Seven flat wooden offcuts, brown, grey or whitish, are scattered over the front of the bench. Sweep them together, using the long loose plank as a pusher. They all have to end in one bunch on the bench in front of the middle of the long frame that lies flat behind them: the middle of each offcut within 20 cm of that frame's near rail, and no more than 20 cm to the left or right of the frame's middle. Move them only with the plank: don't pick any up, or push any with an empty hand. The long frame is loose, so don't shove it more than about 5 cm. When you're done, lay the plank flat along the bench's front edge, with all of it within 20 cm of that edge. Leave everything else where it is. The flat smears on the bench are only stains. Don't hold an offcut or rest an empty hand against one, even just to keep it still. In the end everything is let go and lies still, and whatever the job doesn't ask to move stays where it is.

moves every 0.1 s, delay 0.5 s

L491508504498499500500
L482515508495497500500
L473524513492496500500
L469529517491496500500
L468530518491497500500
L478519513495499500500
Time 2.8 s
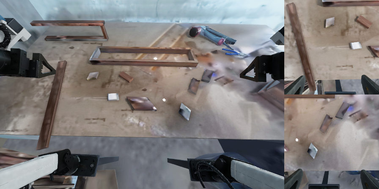C560 R590567307504588547600498494094 L411566313502588548600500496094

L477518513496499500500
L475519513495498500500
L468525516493497500500
L474521515494497500500
L472517516496497501500
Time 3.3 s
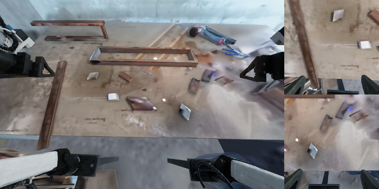C560 R590567307504588547600498494094 L400575317499593537600499503094

L470513516496497502500
L464517518495496502500
L470516514495497501500
L471518512494497501500
L470517513494497501500
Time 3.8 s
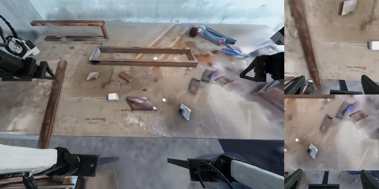C560 R590567307504588547600498494094 L391586322500596526600498507094

L466520515493496501500
L472519509493497500500
L474522506492497499500
L473523506491497499500
L470526508491496499500
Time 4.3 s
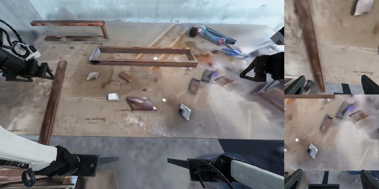C560 R590567307504588547600498494094 L381594328500598519599498513094

L477524501490497498500
L482527497489497498500
L483528497490497497500
L480534499490496497500
L485528495491497497500
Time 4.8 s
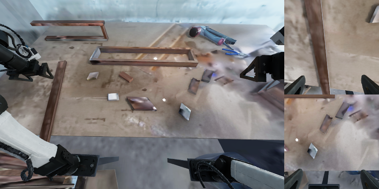C560 R590567307504588547600498494094 L369603336498599514598499518094

L490530492492497498500
L494526492494498498500
L495528494495499499500
L495531495495498499500
L494530494495498499500
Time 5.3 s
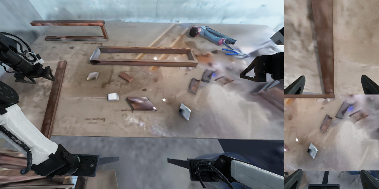C560 R590567307504588547600498494094 L361615340500600506598499522094

L495526494496498499500
L496522494496499499500
L496520494497499499500
L497519494497499499500
L498520492496498498500
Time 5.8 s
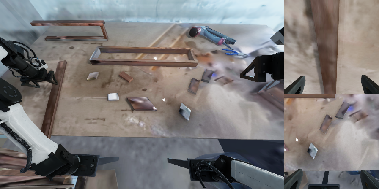C560 R590567307504588547600498494094 L359623340500600502597499522094

L498519492496498498500
L498518493496499498500
L498517492496499498500
L498514492496499498500
L499512491496499498500
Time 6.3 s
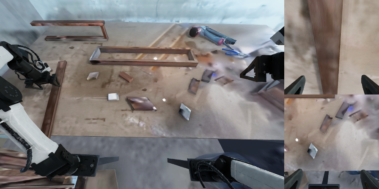C560 R590567307504588547600498494094 L358628340500600502597499523094

L499511491496498498500
L499511491496498498500
L499511491496499498500
L499510491496499498500
L500510490495499498500
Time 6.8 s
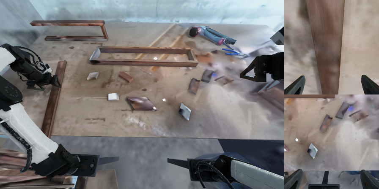C560 R590567307504588547600498494094 L358631340500600503597500523094

L500510490495499498500
L500510490495499498500
L500510490495499498500
L500510490495498498500
L500510490495499498500
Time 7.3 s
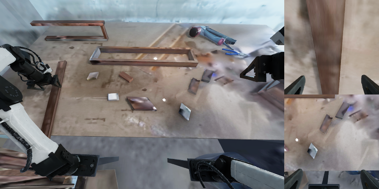C560 R590567307504588547600498494094 L358631340500600503597500523094

L500509491496499498500
L500508491496499498500
L500507491496499498500
L500507492496499498500
L501507492496499498500
L501507492496499498500
L500506492496499498500
L500506492496499498500
L501506492497499498500
L500506492497499498500
L500505492497499498500
L500504493497499499500
L501504493497499499500
L501504493497499499500
L501504493497499498500
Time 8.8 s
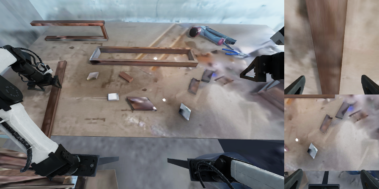C560 R590567307504588547600498494094 L358632340500600502597500523094

L501504494497499499500
L501504494497499499500
L501504494497499499500
L501504494497499498500
L501504494497499498500
L501504494497499498500
L501503494497499498500
L501503494
L501502495
L501501495
L501500495
L501500495
L501500495
L500505495
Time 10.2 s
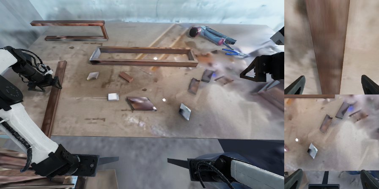C560 R590567307504588547600498494094 L358633339501600501597499523094

L500510494
L499516494
L500521495
L499522498
L498519501
L497512502502501501460
L497507503502501501460
L497504502502500501460
L498502502502500501460
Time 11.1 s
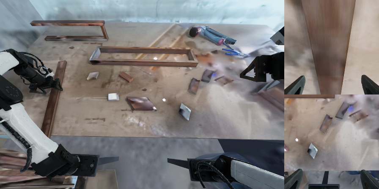C560 R590567307504588547600498494094 L358637337502600498597498524094

L501502502501501500460
L501502502501501500460
L501502502501501500460
L504498507500499499490
L507493512498498499490
